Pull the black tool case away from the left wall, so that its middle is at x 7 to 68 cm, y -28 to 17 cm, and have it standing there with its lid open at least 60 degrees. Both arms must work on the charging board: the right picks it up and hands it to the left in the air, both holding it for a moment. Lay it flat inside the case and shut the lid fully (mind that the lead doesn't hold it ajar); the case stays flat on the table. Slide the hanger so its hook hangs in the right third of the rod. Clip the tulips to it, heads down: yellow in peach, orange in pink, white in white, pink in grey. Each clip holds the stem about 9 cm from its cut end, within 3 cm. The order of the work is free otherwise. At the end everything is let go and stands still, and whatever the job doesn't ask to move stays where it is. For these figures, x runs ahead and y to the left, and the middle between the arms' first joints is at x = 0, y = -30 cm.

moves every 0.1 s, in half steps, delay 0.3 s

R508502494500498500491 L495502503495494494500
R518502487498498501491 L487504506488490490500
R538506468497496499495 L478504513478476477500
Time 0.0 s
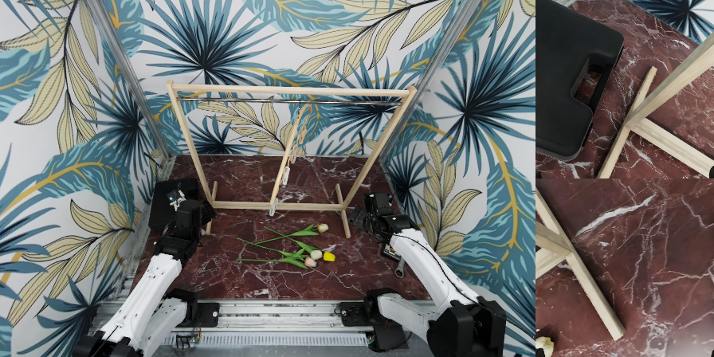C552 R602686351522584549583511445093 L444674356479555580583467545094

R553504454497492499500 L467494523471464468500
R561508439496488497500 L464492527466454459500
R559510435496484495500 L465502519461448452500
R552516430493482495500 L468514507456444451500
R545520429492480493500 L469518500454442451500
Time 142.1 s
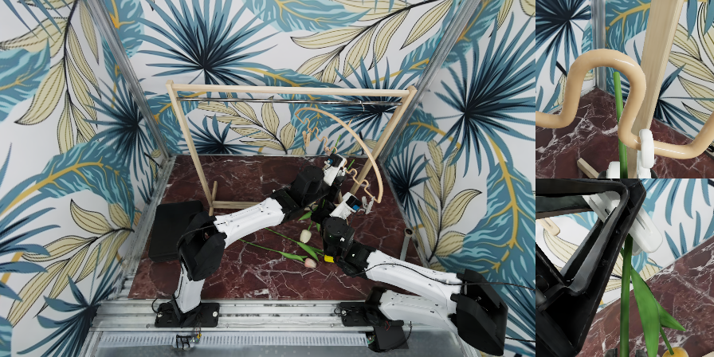C552 R559657361505510599581558490010 L571641370578518561563490423020

hold
L498500501498498501521
L498500501498498501521
L497500504498498501518
L497500504
L491500504501500502519
L487500502501500502519
L475500494499502503510
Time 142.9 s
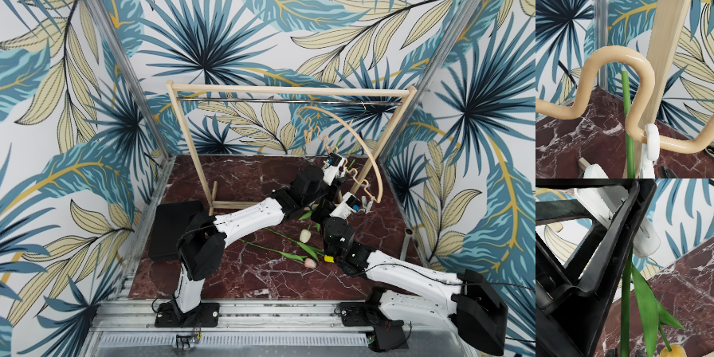C552 R559657361504510599581558490010 L570641371577518561564489424039

L464500491
L449490478
L446480471
L457484472
L463486476
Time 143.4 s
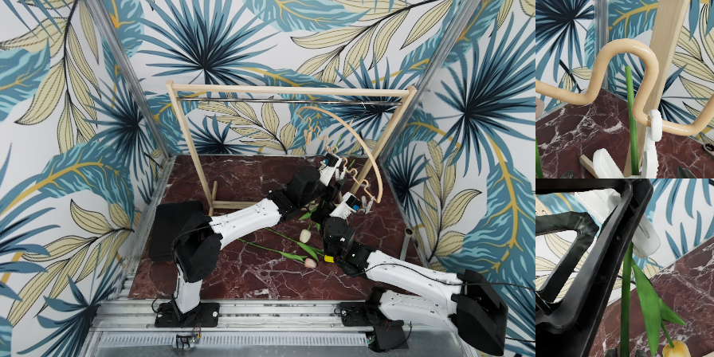C552 R559657361504510599581558490010 L567640369577517561563488423057

L470500479498500505500
L473512482495500509500
L477514485495500509500
L480514486495500509500
L481518489495500509500
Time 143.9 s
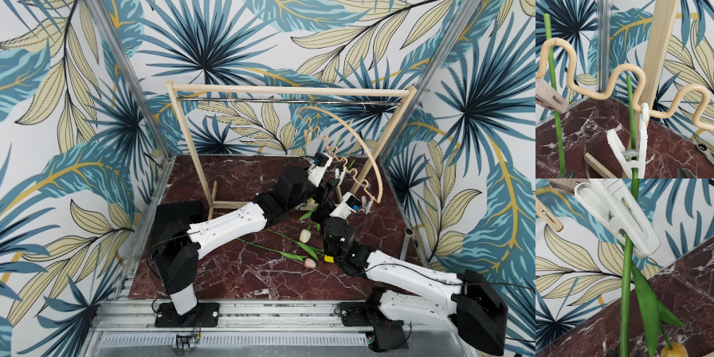C552 R559657361504510599581558490010 L559633364578514561563488423057

L484522490495500512500
L484522490495500512500
L484524490495500512500
L485524492494500510500
L490526494494500510500
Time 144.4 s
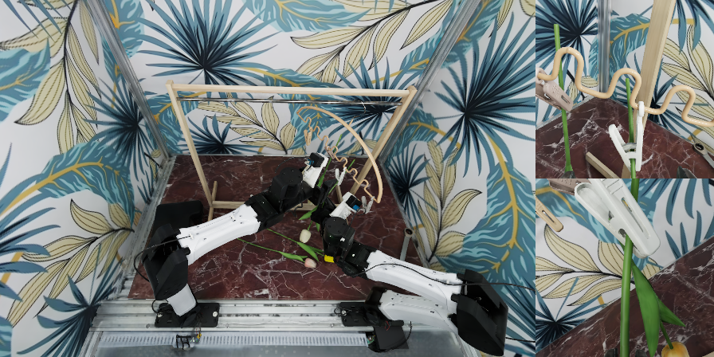C552 R559657361504510599581558490010 L555630362578513562563488423057

L495528498494500510500
L497530499495500512500
L497530499495500512500
L497530499495500512500
L498530501495500512500
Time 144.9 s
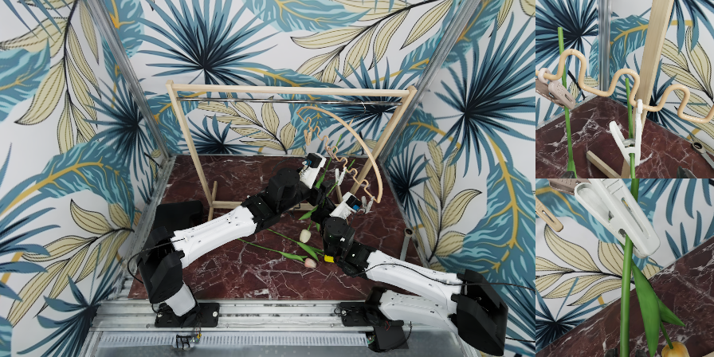C552 R559657361504510599581558490010 L554629360578512562563488423057

L498530501494500510500
L498526501495500509500
L498522501495500509500
L498522501495500509500
L498520501497500508500
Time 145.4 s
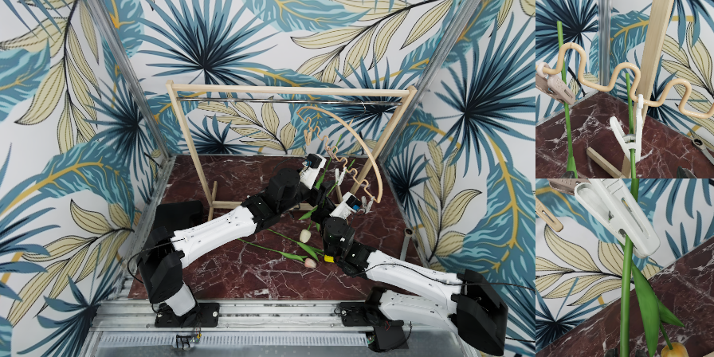C552 R559657361504510599581558490010 L553630360578514561563488423057

L498518501496500506500
L498516501496500506500
L498516501498500505500
L498516501498500505500
L498516501498500505500
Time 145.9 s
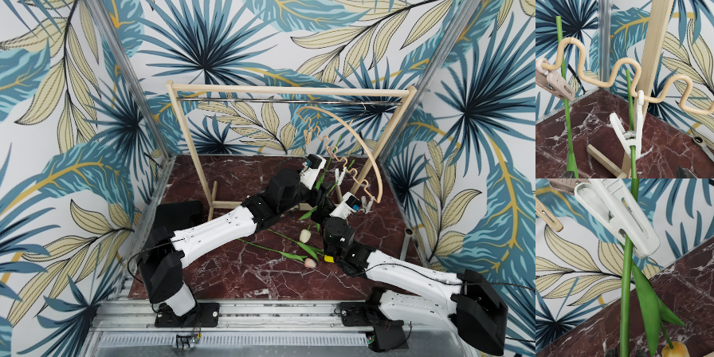C552 R559657361504510599581558490010 L553631360578515561563488423057

L498514501
L498512501
L498512501
L498510501
L498510501
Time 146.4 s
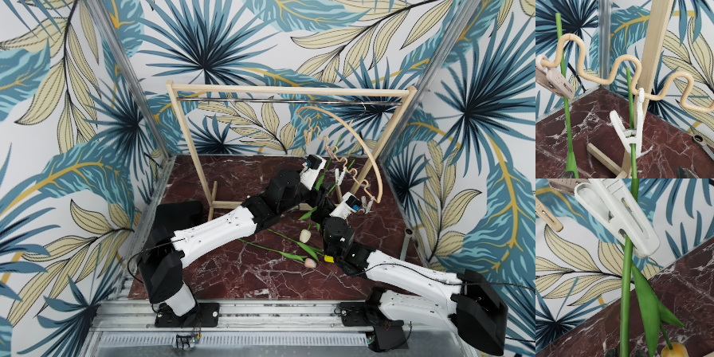C552 R559657361504510599581558491010 L553632360577516561563488423057

L498510501
L498510501
L498510501
L498510501
L498508501
L499506503
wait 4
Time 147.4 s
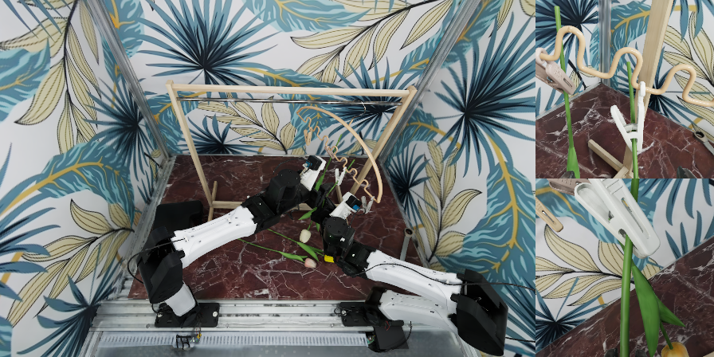C552 R559657361504510599581558491010 L553633360577517561563489423057

L510504506
L518510514
L537518531
L552528543
L552522541
L547514537
L543496532504502494500
L543486532506502490500
L538492528505500493500
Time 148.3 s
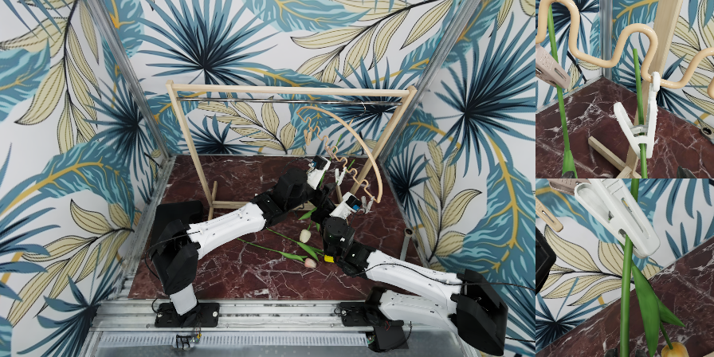C552 R559657361504510599581558491010 L558640365576521561564489424057

L534498523505500496500
L532498520
L532494520
L529496519
L529498517503498496500
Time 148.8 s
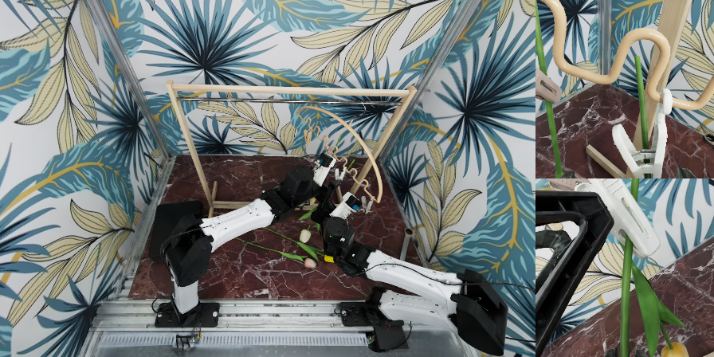C552 R559657361504510599581558491010 L563640369577520561563489423057

L528500515
L527500514
L521502512
L518504509
L515504508
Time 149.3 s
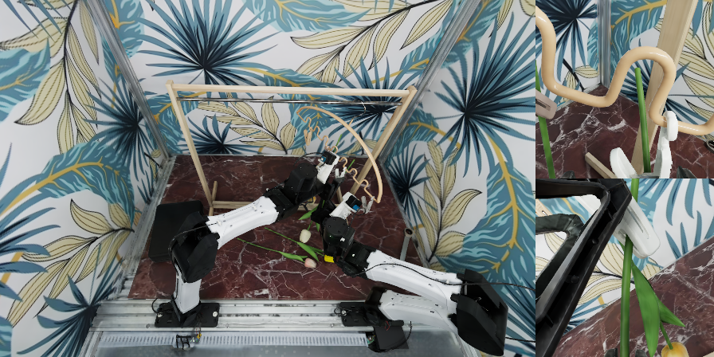C552 R559657361504510599581558491010 L566640371577519561563489423057

L517504507
L515504508
L512504507
L509500505
L509498505
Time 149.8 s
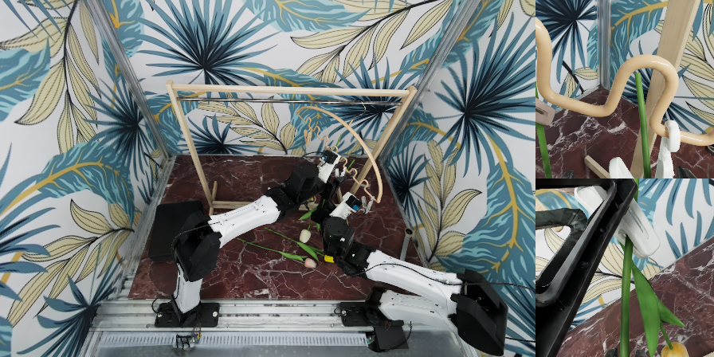C552 R559657361504510599581558491010 L567640372577518561563489423057

L509498505
L509498505
L509498505
L509498505
L509498505
L507498501
L504496500
L504494498
L504496498
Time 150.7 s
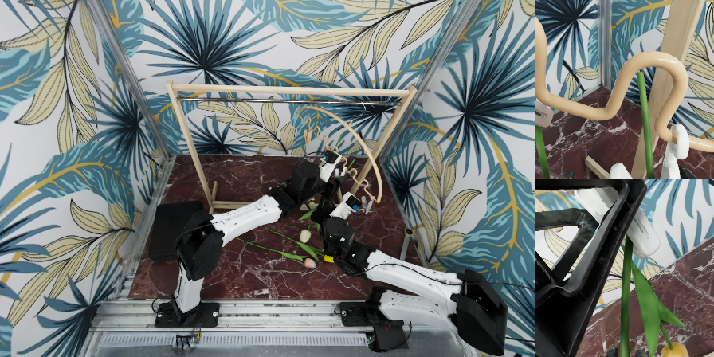C552 R559657361504510599581558491010 L568640373577518561564489424057

L504496498
L504496498
L504496498
L504496498
L504496498
L504498498
L503498496
L503500496
L503500496
L505500496499500498483
L504498494499500498483
L506496490499502498476
L505496488500502500485
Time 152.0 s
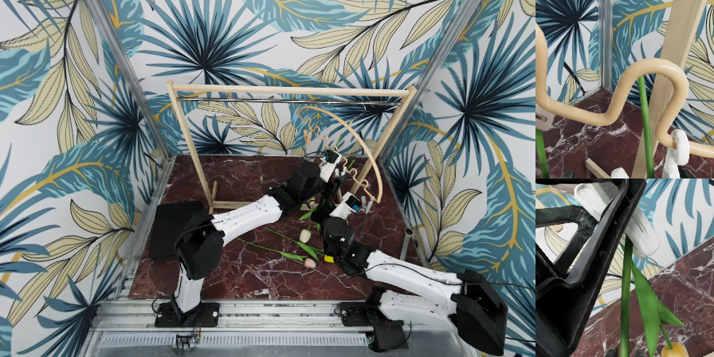C552 R559657361504510599581558491010 L568640373577518562564489424054

L507496488500502500466
L506498490500502500473
L502500495497500499482
L502500495497500499482
L502500495497500499482
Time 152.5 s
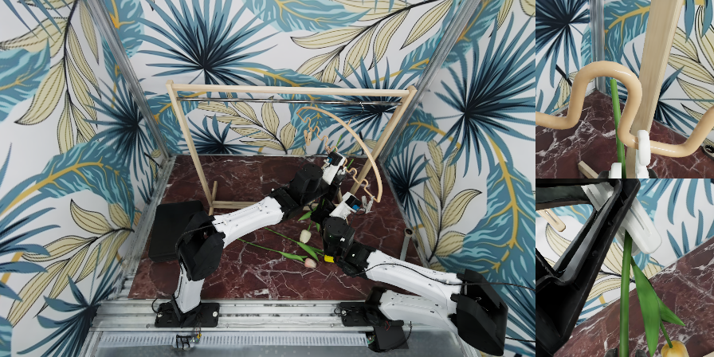C552 R558657361504510599581558491010 L570639370578517560562490422019

L502500495
L502500495
L502500495
L502500495
L500500496
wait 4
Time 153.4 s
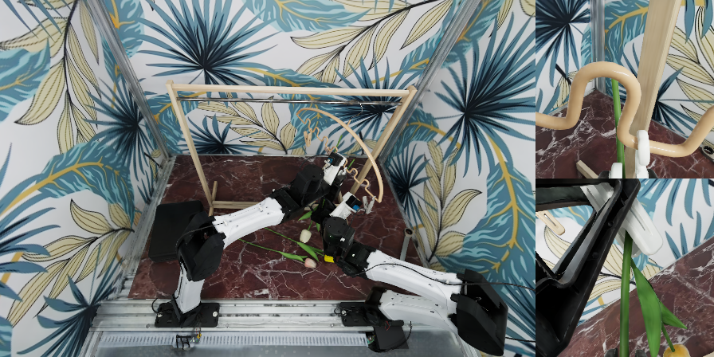C552 R559657361505510599581558490010 L571639370578517560562489423019

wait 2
R500504500
R499506498
R501510497
R501510497
R504512498
R503512496
R501514497
R501514497
R503514496
R501514497
R501514497
R501514497
R503514496
R501514497
R503514496
R503514496
R503514496
R503514496
R503514496
R502512499
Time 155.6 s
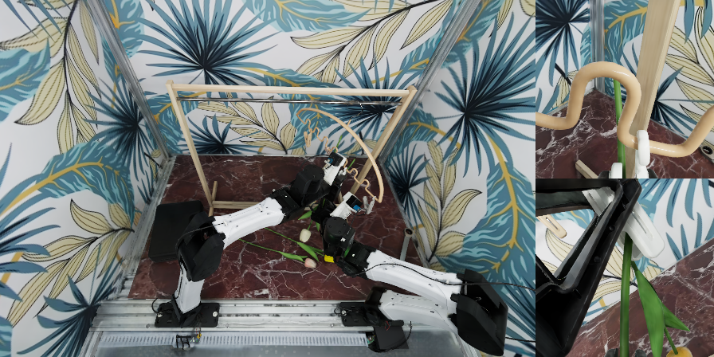C552 R559656362505509599580559491010 L571639369578517560562489423019

R502510499
R501508497
R499510498
R501510497
R501510497
R501510497
R502510499
R502510499
R501510497
R499510498
R501510497
R502508499
R501510497
R499510498
R499510498
R502508499
R502510499
R501510497
R499510498
R499510498
R501510497
R501510497
R502510499
R502510499
R501510497
R499510498
R501510497
R502510499
R501510497
R501512497
R501514497
R502516499
R501514497
R499512498
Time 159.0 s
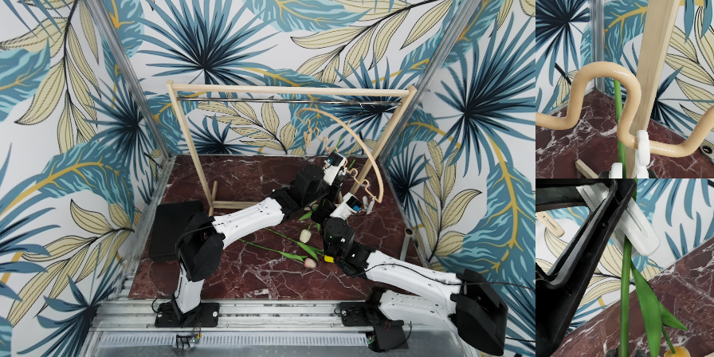C552 R559657361505510599580559490010 L571639369578517560562489423019

R499512498
R500512500
R500512500
R500514500
R501512497
